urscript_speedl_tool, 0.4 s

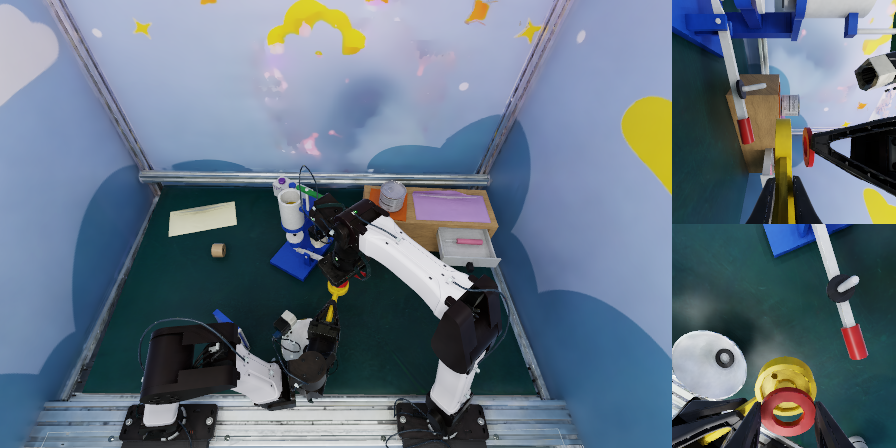R 23 687 402, -10 99 11, 78 2 63, 39. L 5 726 345, 23 0 97, 0 -100 0, 13. Camera 880, 2 77 63, 100 -2 0

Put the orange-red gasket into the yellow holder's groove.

speedl(in_tool([-0.001, 0.002, 0.005, 0.00, 0.00, 0.00]), a=5) # right
rq_move(164) # right
speedl(in_tool([0.000, 0.000, 0.000, 0.00, 0.00, 0.00]), a=5) # left
rq_move(255) # left
